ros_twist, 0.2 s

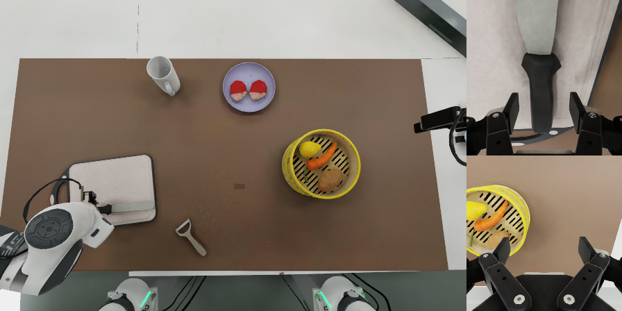R 568 -446 307, -1 -1 -100, 1 -100 1, 88. L 353 479 37, -5 38 -92, -100 -10 2, 56. Camera 459 6 746, 12 0 -99, -1 -100 0

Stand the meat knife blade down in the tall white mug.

right_twist: {linear: {x: 0.000, y: 0.000, z: 0.000}, angular: {x: 0.00, y: 0.00, z: 0.00}}
right_gripper: {position: 0.088}
left_twist: {linear: {x: 0.000, y: -0.001, z: -0.004}, angular: {x: 0.00, y: 0.01, z: -0.02}}
left_gripper: {position: 0.056}
